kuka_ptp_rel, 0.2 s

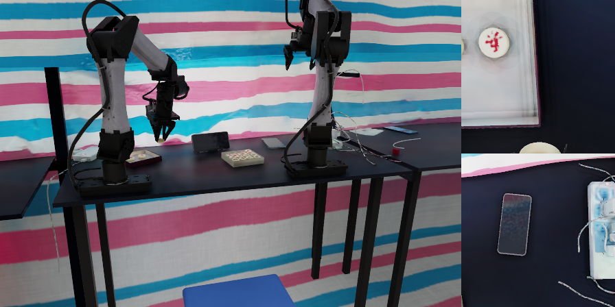R joints -14 77 99 -84 -6 -12, 274 -357 324, 49 -1 -87, 0 -100 1, 92. L joints -37 91 61 -57 -12 -61, 244 171 85, 18 15 -97, 41 -91 -6, 24. Camera -940 205 377, 93 -23 -29, -24 -97 0

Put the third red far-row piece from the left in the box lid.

L: PTP_REL {A1 6.05, A2 -2.41, A3 -3.21, A4 -0.01, A5 2.25, A6 4.61}
L: GRIP(18.5)
